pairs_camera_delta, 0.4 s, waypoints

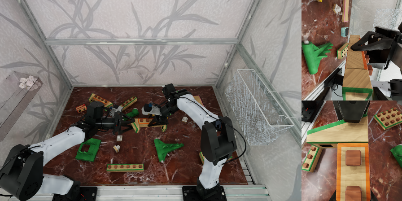R -8 112 797, -75 54 39, -21 -74 64, 31. L -96 116 771, 94 7 32, 27 -72 -64, 51. Camera 876, -1 -64 -77

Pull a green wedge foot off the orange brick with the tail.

R: position x=+0 y=+0 z=+0 rotation rx=+0.1 ry=+0.0 rz=+0.0 grip=-31 | L: position x=+13 y=-3 z=+2 rotation rx=+2.1 ry=+0.6 rz=+0.9 grip=-1
